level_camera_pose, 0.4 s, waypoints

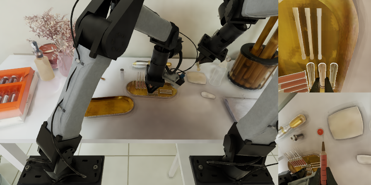R 244 358 550, -27 90 33, 83 39 -39, 9. L 64 469 495, -12 99 -1, -3 -2 -100, 9. Camera 486, 3 70 72, 100 -4 0
R561589388473590533583539461009 L516617374488599499497498400009

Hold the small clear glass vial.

R561589388472590533583540461000 L516617374488599498497498400000
